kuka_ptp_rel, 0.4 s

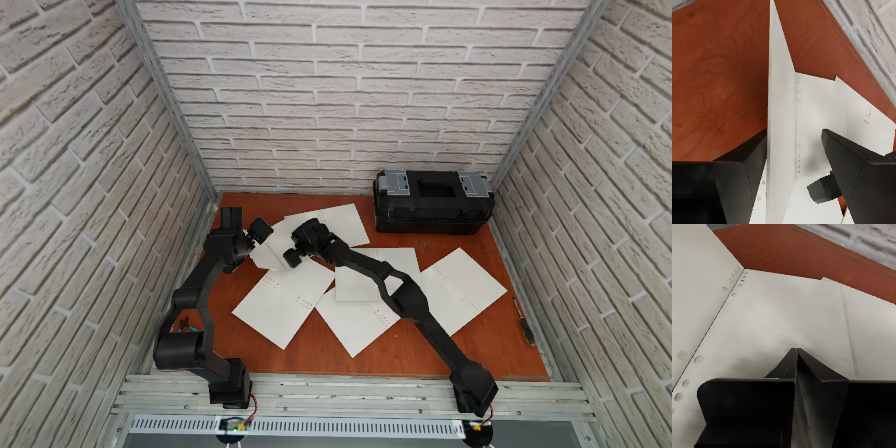R joints 46 154 126 -9 0 -3, 487 190 22, 56 57 -60, 73 -68 4, 0. L joints 4 89 62 -28 2 -43, 399 322 129, 59 0 -81, 58 -70 42, 47. Camera -122 52 890, 63 0 -78, 1 -100 1

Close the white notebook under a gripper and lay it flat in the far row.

R: PTP_REL {A1 0.03, A2 0.06, A3 0.02, A4 0.01, A5 0.02, A6 0.02}
L: PTP_REL {A1 -0.78, A2 -0.10, A3 -0.04, A4 0.74, A5 -0.76, A6 -1.12}
L: GRIP(46.5)
